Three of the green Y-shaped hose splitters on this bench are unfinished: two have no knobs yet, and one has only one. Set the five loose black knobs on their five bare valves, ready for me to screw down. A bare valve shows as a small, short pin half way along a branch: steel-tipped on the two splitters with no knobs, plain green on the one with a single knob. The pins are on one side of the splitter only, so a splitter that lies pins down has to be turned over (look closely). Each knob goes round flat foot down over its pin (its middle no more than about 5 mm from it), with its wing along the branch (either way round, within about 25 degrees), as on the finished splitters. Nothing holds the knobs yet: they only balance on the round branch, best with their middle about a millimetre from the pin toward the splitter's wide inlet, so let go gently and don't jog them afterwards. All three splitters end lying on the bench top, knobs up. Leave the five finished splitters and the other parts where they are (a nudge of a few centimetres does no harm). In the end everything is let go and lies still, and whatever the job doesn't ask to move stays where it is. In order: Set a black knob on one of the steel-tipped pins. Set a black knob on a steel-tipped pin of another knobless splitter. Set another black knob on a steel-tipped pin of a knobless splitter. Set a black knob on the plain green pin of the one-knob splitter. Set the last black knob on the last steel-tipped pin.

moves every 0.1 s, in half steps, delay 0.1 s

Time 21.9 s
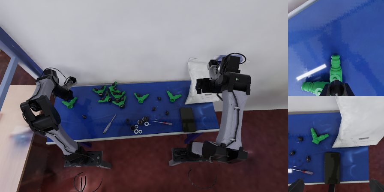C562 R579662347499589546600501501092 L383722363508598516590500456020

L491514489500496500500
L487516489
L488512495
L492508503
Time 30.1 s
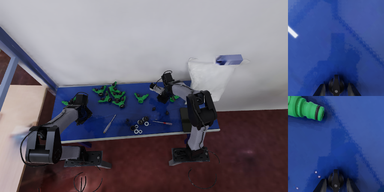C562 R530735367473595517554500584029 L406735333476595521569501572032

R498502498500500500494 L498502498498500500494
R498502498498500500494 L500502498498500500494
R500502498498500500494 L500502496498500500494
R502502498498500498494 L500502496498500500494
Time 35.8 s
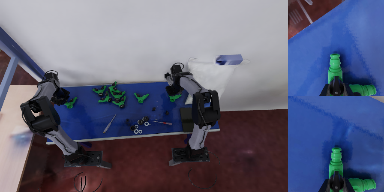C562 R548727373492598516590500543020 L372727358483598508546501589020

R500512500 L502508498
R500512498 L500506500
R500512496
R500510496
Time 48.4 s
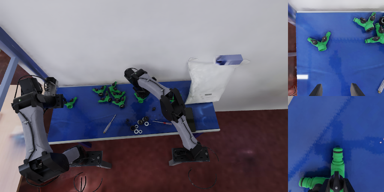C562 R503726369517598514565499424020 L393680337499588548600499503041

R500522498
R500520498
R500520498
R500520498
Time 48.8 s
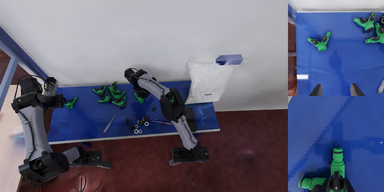C562 R503727369517598514565499424020 L393680337499588548600499503041

R500514500
R498508502
hold
hold
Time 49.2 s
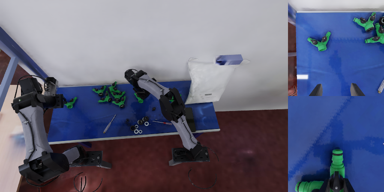C562 R503728369517598514565499424020 L393680337499588548600499503041

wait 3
R502500498
R502500496
hold
hold
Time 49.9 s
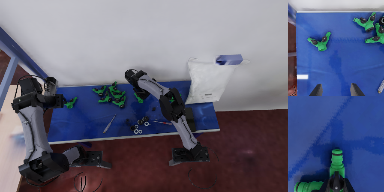C562 R503729368517598513565498424020 L393680337499588548600499503041

R500496502
R500496502
R500496502
R500496502
R500496500
R500496500
R500496500
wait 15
R500496502
R502496504
R502496504
R500496502
R498496502
R500496502
R500496502
R500496502
R498496502
R498496502
R498496502
R500496502
hold
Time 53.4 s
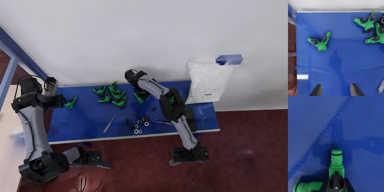C562 R503729368517598513565499424020 L393680337499588548600499503041

hold
hold
hold
R502500498500500498521
R502500498500500498521
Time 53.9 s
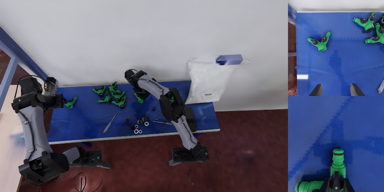C562 R502729369517598513566499424024 L393680337499588548600499503041

R502500498500500498513
hold
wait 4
R504486502
R508470505
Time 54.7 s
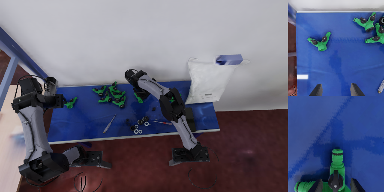C562 R503729369517598513566499425041 L393680337499588548600499503041

R505442507
R506424505
R522420476502498496500
R544430446501496490500
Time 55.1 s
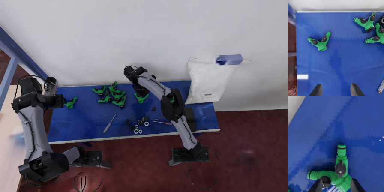C562 R501720370515598516566502425041 L393680337499588548600499503041

R570458402501496486500
R582476384505496486500
R567508392509494491500
R542530424516496498500
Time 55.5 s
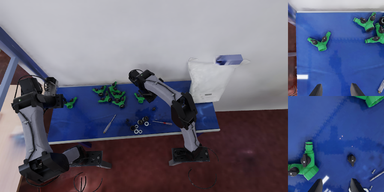C562 R515712354523596513567494426041 L393680337499588548600499503041

R513566471518500502500
R496594498516502502500
R484594517516502504500
R482588520514502505500
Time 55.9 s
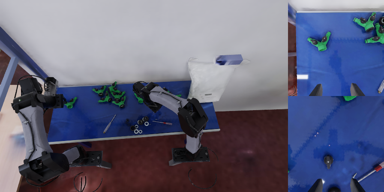C562 R521719344525595517569494428041 L393680337499588548600499503041

R482566518510502503500
R485550513506502503500
R489536509
R494532503
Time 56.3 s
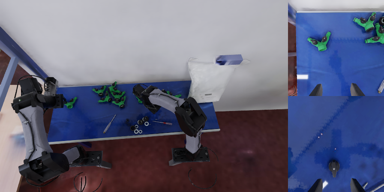C562 R519725347523595521570499428041 L393680337499588548600499503041

R498532500
R498532498
R500528498
R498518500
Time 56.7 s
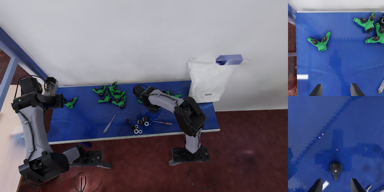C562 R519728347523595521569499428041 L393680337499588548600499503041

R498506500
hold
hold
hold
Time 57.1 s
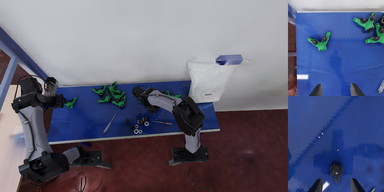C562 R518729347523595522569500428041 L393680337499588548600499503041

hold
R504512500500496498500
R504522504500492498500
R504526504500492498500
R501524508500492500500
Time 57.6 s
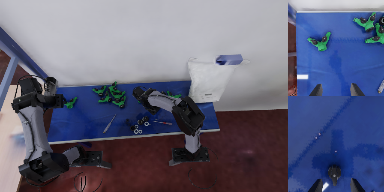C562 R519731346524595522569499428041 L393680337499588548600499503041

R499518508500494500500
R499514508
R499510508
R501510506
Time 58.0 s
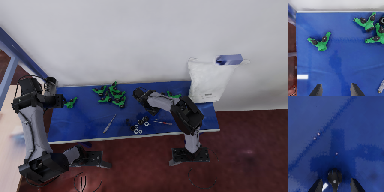C562 R519734347523595522570500428041 L393680337499588548600499503041

R501508506
R504506504
R504504504
R504502504
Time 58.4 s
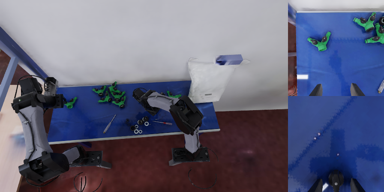C562 R518735347523595522570500428041 L393680337499588548600499503041

R504502504498496500495
R504502504498494500495
R502502502498496500494
R500502500498496500494
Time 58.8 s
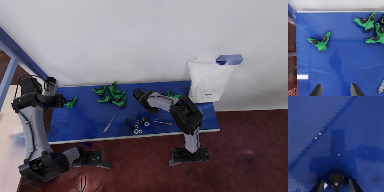C562 R518735347523595523571500430035 L393680337499588548600499503041

R500500500500498500494
R500500500500500500494
R502500500500502500494
R500500500500502500494
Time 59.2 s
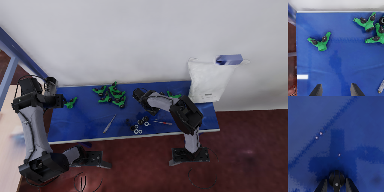C562 R518735347523595523572499431027 L393680337499588548600499503041

R500500500500502500494
R500500500500502500494
R500500500500502500494
R500500500500502500494
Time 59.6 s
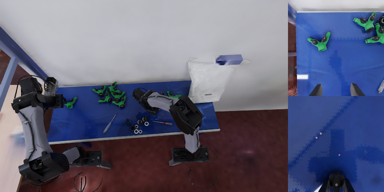C562 R518735347523595523572499431020 L393680337499588548600499503041

R500500500500500500495
R500500500500500500495
R500500500500500500507
hold
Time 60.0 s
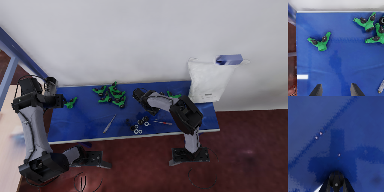C562 R518735347523595523572499431019 L393680337499588548600499503041

R500468500
R500438500500502502500
R504392502498508502500
R506350505499514506500
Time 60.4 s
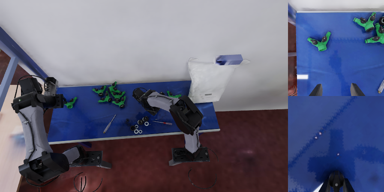C562 R518733347524595522572498431019 L393680337499588548600499503041

R540356520497518508500
R580382526495522510500
R621428536489524507500
R634458546487520507500
